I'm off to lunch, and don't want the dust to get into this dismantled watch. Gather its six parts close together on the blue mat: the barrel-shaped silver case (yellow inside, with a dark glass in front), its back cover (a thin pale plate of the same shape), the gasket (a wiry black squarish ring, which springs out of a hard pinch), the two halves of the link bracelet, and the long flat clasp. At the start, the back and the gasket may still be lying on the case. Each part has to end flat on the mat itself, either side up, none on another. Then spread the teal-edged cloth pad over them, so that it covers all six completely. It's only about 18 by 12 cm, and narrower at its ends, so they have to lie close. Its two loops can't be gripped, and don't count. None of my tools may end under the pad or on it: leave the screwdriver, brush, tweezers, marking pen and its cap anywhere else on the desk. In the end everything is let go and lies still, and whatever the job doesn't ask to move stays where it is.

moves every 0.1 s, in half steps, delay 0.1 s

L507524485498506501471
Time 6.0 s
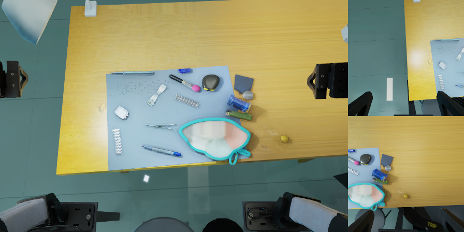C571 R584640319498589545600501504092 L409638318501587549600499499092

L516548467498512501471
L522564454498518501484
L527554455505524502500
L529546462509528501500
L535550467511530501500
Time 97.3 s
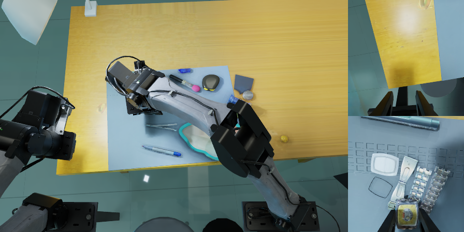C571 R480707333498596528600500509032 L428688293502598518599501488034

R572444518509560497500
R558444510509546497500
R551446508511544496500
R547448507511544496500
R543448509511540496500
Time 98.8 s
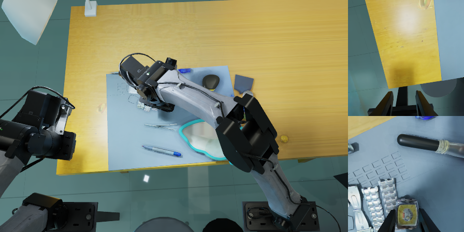C571 R492709336510596526595498468032 L428688293502598518599501488034

R517464507509504497500
R515464507509502497500
R509466508508502499500
R505474502
R504488499
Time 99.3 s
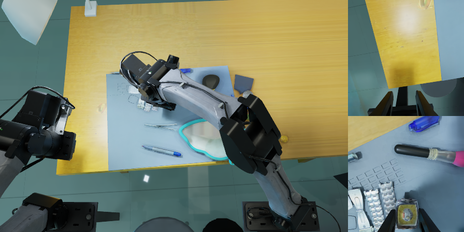C571 R494704337511595531594500466032 L428688293502598518599501488034

R502500495
R504506492
R502508495
R501506496
R499506496
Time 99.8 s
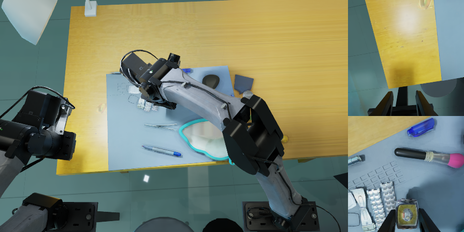C571 R494703337512594531594499466032 L428688293502598518599501488034

R499506496
R499506498
R499506498
R499506498
R497504499
R497504499
R497504499
R498504501
R498504501
hold
R497504499
R501512502
R501518504
R501524504
R500526506
R499524509
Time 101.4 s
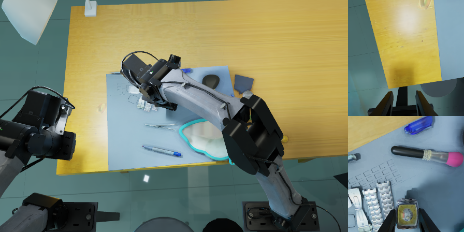C571 R495705336513595530594498466032 L428688293502598518599501488034

R497526510
R497528510
R497528510
R495524510
R495522510
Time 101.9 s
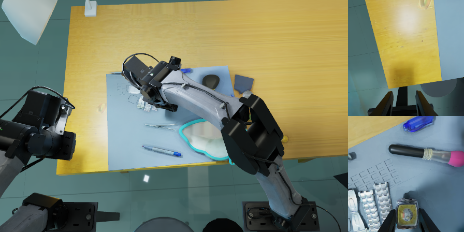C571 R495706337513595530594498466032 L428688293502598518599501488034

R496520508
R498520507
R498520507
R498520507
R499516503
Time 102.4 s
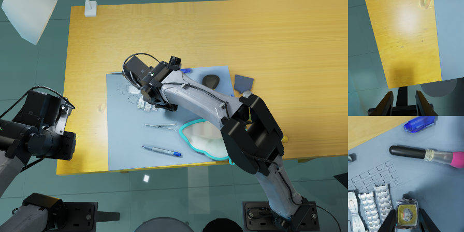C571 R495708337513594530594499466032 L428688293502598518599501488034

R498510501
hold
hold
hold
R499498498500500500514
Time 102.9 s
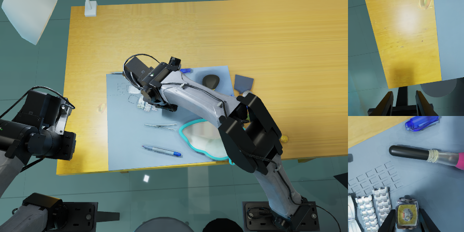C571 R495709338512595530594499466032 L428688293502598518599501488034

R500498500500500500506
hold
hold
hold
hold
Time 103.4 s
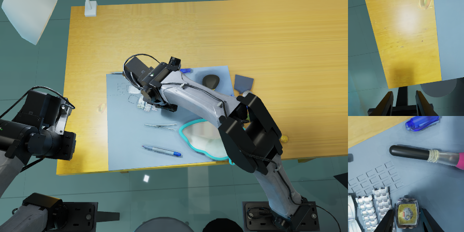C571 R495709338512595530594499466039 L428688293502598518599501488034

hold
R498474501
R498448501
R492436501493496504500
R487430500486490507500
R488446496476482510500
R494466489468478511500
R494486483462474511500
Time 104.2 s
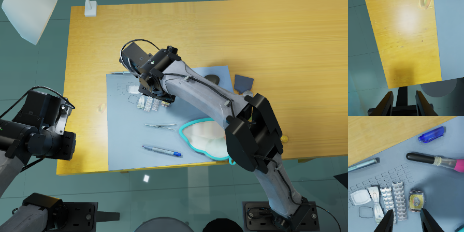C571 R491698341503596526596505472039 L428688293502598518599501488034

R490492478458470512500
R484488478458468514500
R481482475459468516500
R488486472468476511500
R500490468476484504500
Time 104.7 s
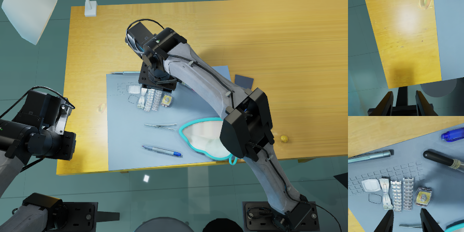C571 R487697342490599507598511486039 L428688293502598518599501488034

R508496468483490499500
R504494475489494499500
R501492485492496501500
R502494487494498500500
R501494489
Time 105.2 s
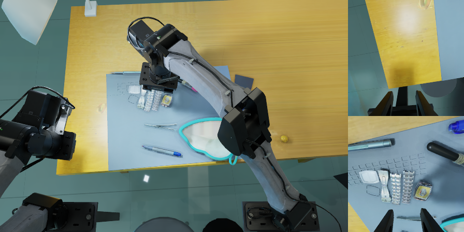C571 R488696339491600501599509489039 L428688293502598518599501488034

R502496493
R501496497
hold
hold
R499496503
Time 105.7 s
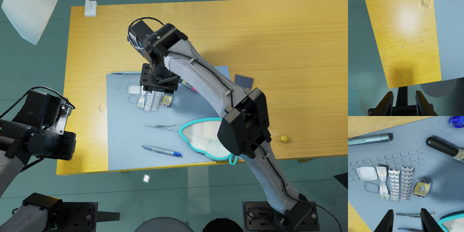C571 R488696338491600499599509489039 L428688293502598518599501488034

R499496503
R499496503
R499496503
R499496503
R499496503
R499496503
R499498503
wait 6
R526494489 L527502504
R551488476 L555506507497500499500
R574480464 L578508511
R552460484509500508500 L560504515499494498500
R547454490512498511500 L560496526505490496500
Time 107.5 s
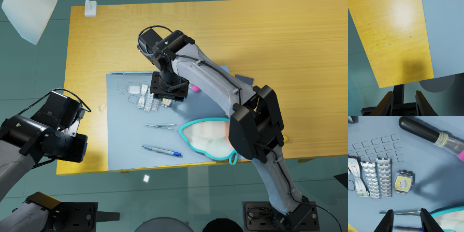C571 R499698332495600494599504488039 L437691291502599511599500484034

R552466484511498509500 L567494530505490496500
R573480467506498504500 L584498530503494497500
R555482477506498504500 L567498528505494496500
R553480482508498506500 L564498527505492496500
R558482478508496506500 L570496527504492494500
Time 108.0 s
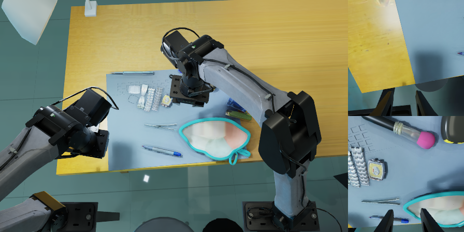C571 R509694327493600496599506488039 L447692294502600509599499486034

R576488463506496504500 L587500527502496495500
R559484474506498504500 L569500523502496495500
R555484477506498506500 L570500520502496495500
R558490472506496504500 L577500520502496493500
R577496459 L591502520500498494500
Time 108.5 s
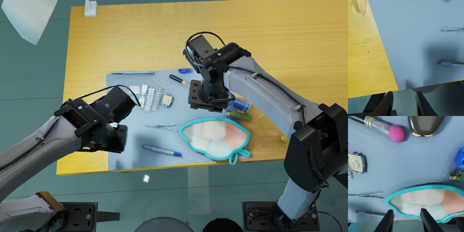C571 R522692322492600498599508488039 L459694297502600508599499488034

R559494469 L572502513500498494500
R555492470506496504500 L572502513500496494500
R560496467504496505500 L579502513498496494500
R577500454 L593506513496498495500
R559496467 L574506506496498495500
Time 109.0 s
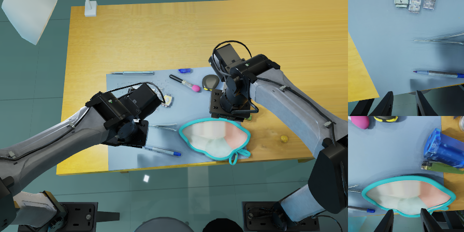C571 R537692315492600498599508487039 L475695301503600507599498488034

R554500467503494503500 L573506504496498493500
R559506463503492503500 L578504507494498494500
R574514451501494502500 L596508507494500494500
R558508465 L571508499492500496500
R530514477503494503500 L568510494490500497500
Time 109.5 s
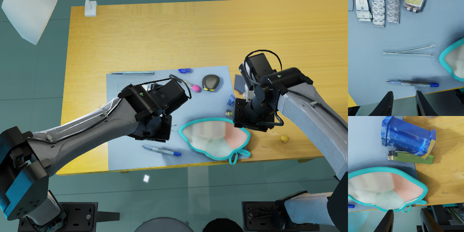C571 R550692309492600498599508486039 L488696304505600506599495488034

R512526485503492501500 L571508497490500497500
R509534484501494502500 L582510497490500497500
R507526489 L562512489489500499500
R504522494 L545516484488500502500
R501520497 L537514485489500504500
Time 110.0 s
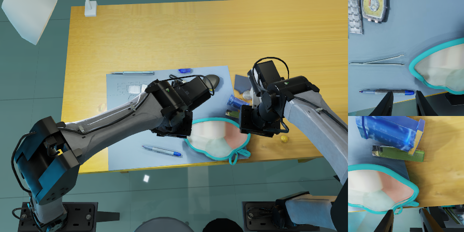C571 R553696307492600498599508488039 L501698307509600504599492489034

R500520494 L538516487491500503500
R500520494 L535516484491502503500
R500518494 L528516482491502503500
R500518494 L524514483491502503500
R500518494 L521514482491500503500
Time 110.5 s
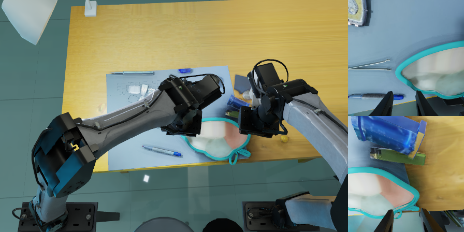C571 R553698308491600499599508489039 L507699308509600503599491489034

R501518491 L521514482492500503500
R501520489 L521514482492502503500
R501518489 L519512483492502503500
R501516489 L515512482492502503500
R501514491 L508510480492502503500
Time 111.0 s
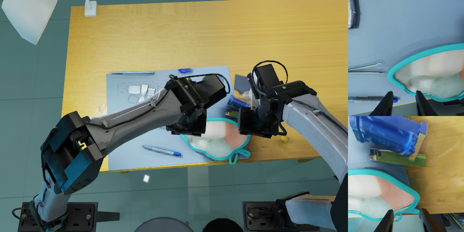C571 R553699308491600500599509489039 L510700308510600502599490490034

R501514489 L506510479493502504500
R501510491 L506510479493502504500
R501506496 L506510481493502504500
L505508484495502504500
L501506489
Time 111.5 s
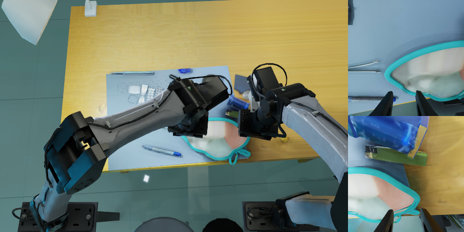C571 R553701307491600499599509489039 L511701306508600500599492489034

L499502496
hold
hold
hold
R500512500 L501514502
R501522502 L501526502
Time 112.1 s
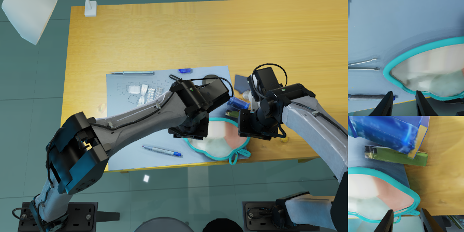C571 R553702307491600499599509489039 L511702306508600499599492489034

R499530503 L501534502
R499530504 L503538501
R498528507 L503538501
R498524507 L503532503
R498518505 L505522502
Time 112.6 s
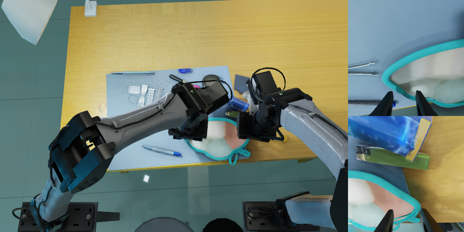C571 R553706307490600500599510489039 L511706305506600498599493489034

R499512504 L505516502
R500510500 L503514503
R500510500 L503514501
R501510497 L503514501
R501508497 L500512500
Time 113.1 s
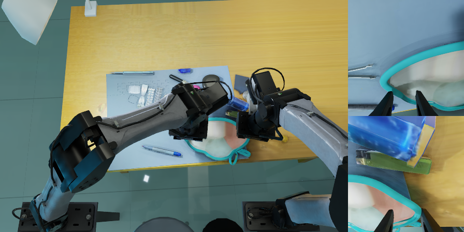C571 R553706307490600501599510489039 L511707306507600499599493489034

R500510500 L501514502
R500514500 L501516502
R500518500 L501516502
R500516500 L500514500
R500508500 L500508500
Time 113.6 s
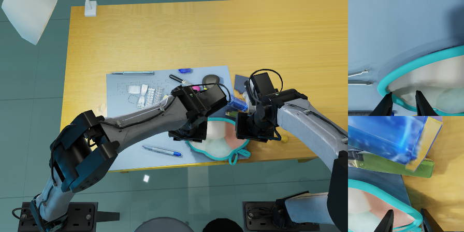C571 R553709307490600499599509489039 L511710306508600499599492489034

R500506500 L500504500
R501506497
R501506497
R501506497
R501506497
R501504497
R501504497
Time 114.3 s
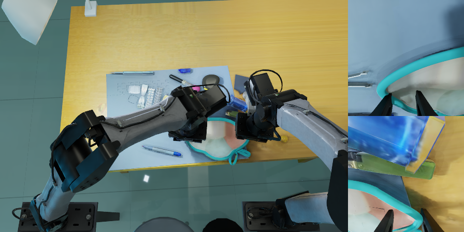C571 R553709307490600500599510489039 L511710306508600499599492489034

R501502497
R501502497
hold
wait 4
R500500500500502500472 L500502500500502500474
R500500500500500500472 L500502500500502500474
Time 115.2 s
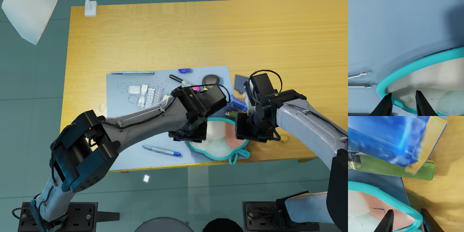C571 R552710307490599500599510489032 L511710306508600499599492489027

R504500499499500498485 L498502501498500501487
L496502499
hold
hold
R501500497499500498506
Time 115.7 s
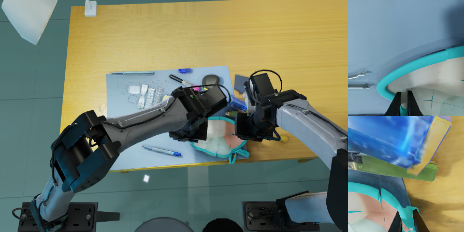C571 R552710307490599500599510489015 L512710306508600499599492489010

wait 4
R501478497 L497478499
R504456499 L497456499
R502434499 L496430499
R500416506 L495408504
R477416525507504502500 L471408520502504499500
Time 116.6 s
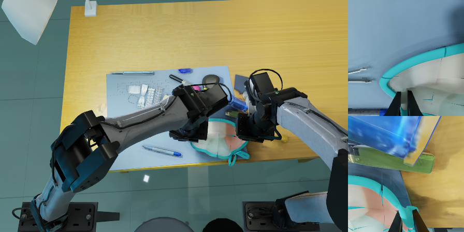C571 R553707306491599496599509489014 L512708305507600497599492489010

R455424536509506501500 L450412538504506499500
R456442532509506501500 L450426538503504497500
R447462537507510502500 L445426544506506494500
R446478540502512499500 L444428547508510491500
R446480540502512499500 L447434543509510490500
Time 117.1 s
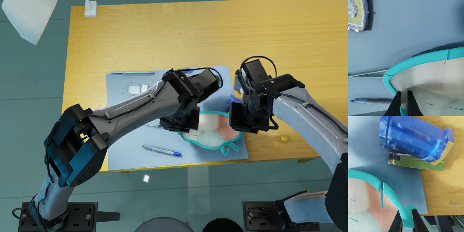C571 R546699311490599498599510488014 L504703310504600494599495488010

R437478545504512501500 L436446549508510493500
R434474548507512502500 L433454550508510493500
R441476543505512502500 L442456545508510493500
R437478545504512501500 L439456550510510492500
R435478545504512501500 L438456553512512492500
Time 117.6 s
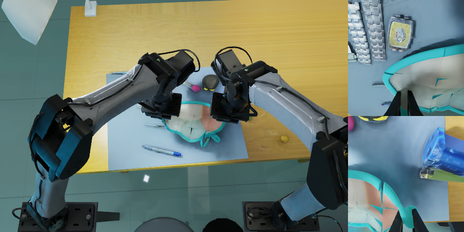C571 R533699318490600498598509484013 L491702320505600492599494485010

R442478541504512501500 L444458547513512494500
R438478542504512501500 L440458552513512494500
R436478543504512501500 L439458557513512494500
R444478540504512499500 L445460550513512494500
R440480540502510499500 L440460554513510494500
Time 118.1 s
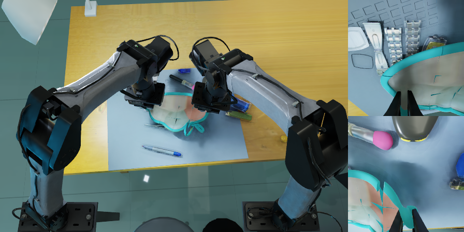C571 R521699325490600499598509481013 L480702328506600492598493481010

R438478540502512499500 L438460555511512494500
R445478538502510499500 L447460550511512494500
R441482537502510499500 L442462554511512494500
R440484535502512499500 L443468555509514497500
R446484533502512499500 L449472549508514497500
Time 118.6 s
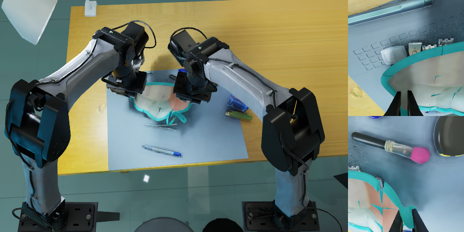C571 R508699334490599499597510476013 L467701337508599494597491477010

R460500524502510499500 L459494541506510498500
R474510515501508497500 L472512529504510501500
R479512513 L482516521506508500500
R486502513 L488508521508506499500
R488490515507504502500 L490498520508502499500
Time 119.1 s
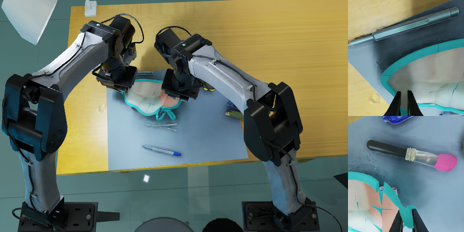C571 R503704335492600497596507473013 L461704341508599493596490473010

R491490516507504502500 L492502520508502499500
R491496516508502504500 L492510520508500499500
R491502516508502504500 L493516517508500499500
R491502516507502502500 L493512517506500500500
R492506513507502502500 L494508519508500499500
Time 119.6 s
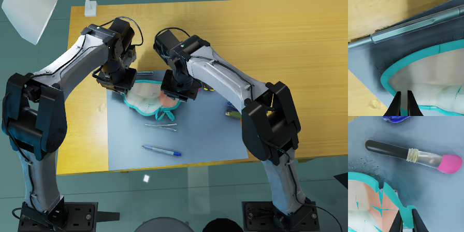C571 R503705336491600498596508473013 L461707341508599493596490473010

R494510513507502502500 L494508519508500499500
R494514513507502502500 L494508519508500499500
R494514513507502502500 L494510519508500499500
R492510513507502502500 L493508517506500500500
R494506513 L493504517506500500500
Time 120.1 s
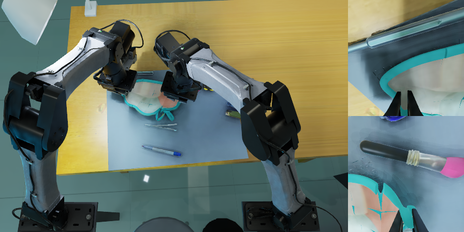C571 R503707336491600499596509473013 L461709341508599493596490473010

R494502513 L493500517506500500500
R495502510 L493498515506500500500
R496500512 L493498515506500500500
R495500510 L493496515506500500500
R495500510 L494496515
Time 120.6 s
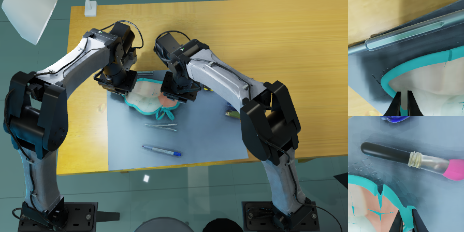C571 R502707336490600499596509473013 L461710342509599494596490473010

R498500507 L495496510
R499500504 L496496508
R499498503 L498496505
L497496503
L497496503
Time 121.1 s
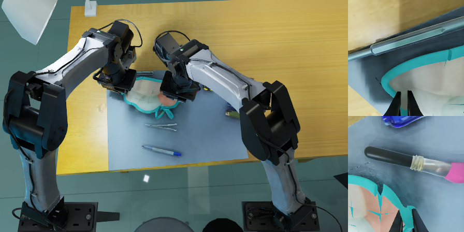C571 R502708337490600501596510473013 L461710343509599495596490473010

L499496503
L499496503
L499496503
L499496503
L499496503
L499496503
L499496503
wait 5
R501498502500500500514 L499498498500500500511
R501498502498500501511 L499498498500500500511
R500498500498500501506 L501498497500500500507
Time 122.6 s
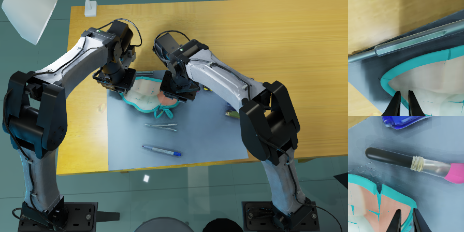C571 R502708338491600502596509473021 L460710344508600496596491473016

L507498496
R498498494 L509498495
R499500496 L509498495
R499482496 L507480496
R501466497 L503462497
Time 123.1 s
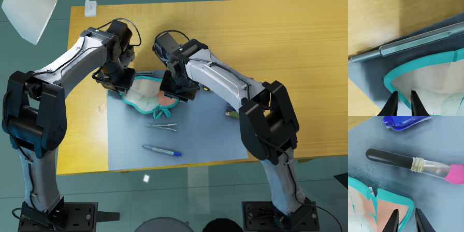C571 R502707338491600501596509473024 L459710344508600496596491473020

R502452495 L498442494
R504444494 L495428491
R521446480 L482424472
R531444474 L476424460
R538444470 L471430457
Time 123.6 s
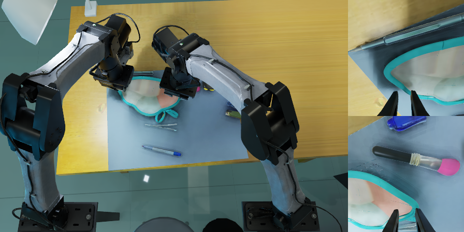C571 R503703337493600499596507472024 L458701342508600496596491473020

R536444475 L472452461
R531448479504498505500 L480476473
R528458478504496505500 L489492480
R530464475 L492496484
R526464478503496503500 L494496487
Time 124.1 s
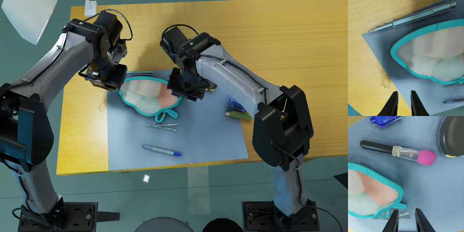C571 R509698333493600499596506471024 L456695338508600497596491473020

R522462484504496505500 L494494487
R520464485504496505500 L494494489
R523466481504496505500 L495492491
R523466481504496505500 L499490496
R520468485504496505500 L499492498
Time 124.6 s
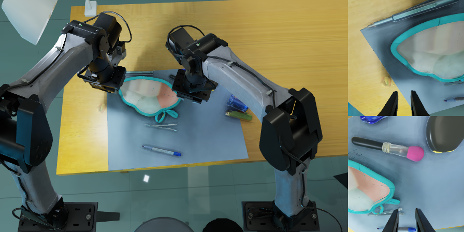C571 R512696331493600499596506471024 L455695337508600496596491473020

R511470490504496505500
R509474490504496505500
R507476489504496505500
R507476489504496505500
R507474489504498505500
R504476494504498505500
